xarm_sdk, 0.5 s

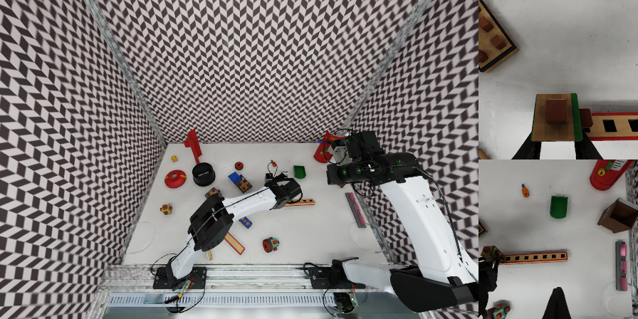R 292 -270 283, 47 1 -88, 5 -100 1, 0. L 303 -63 68, 46 2 -89, 4 -100 0, 32. Camera -44 66 797, 63 1 -78, 0 -100 -1
right.set_servo_cartesian([292.5, -270.2, 282.7, 179.0, -28.2, 3.5])
right.set_gripper_position(0)
left.set_servo_cartesian([303.4, -63.0, 68.2, -179.7, -27.4, 2.4])
left.set_gripper_position(300)

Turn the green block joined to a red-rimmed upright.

right.set_servo_cartesian([292.6, -270.1, 282.7, 179.1, -28.2, 3.6])
left.set_servo_cartesian([306.4, -61.5, 78.8, -181.9, -53.1, 1.9])
left.set_gripper_position(0)
